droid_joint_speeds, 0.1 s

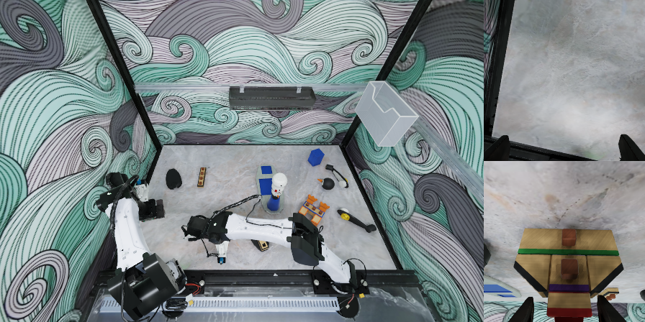R joints 77 133 117 -68 28 -105, 186 137 78, 49 -3 -87, 1 100 -2, 52. L joints 34 67 64 -73 5 17, 196 412 170, 25 6 -97, 27 -96 0, 94. Camera -138 68 869, 66 -1 -75, 0 -100 0

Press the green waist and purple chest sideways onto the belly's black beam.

[-0.02, 0.01, -0.09, 0.13, -0.02, -0.02, 0.47, 0.00, 0.00, 0.00, 0.00, 0.00, 0.00, 0.05]
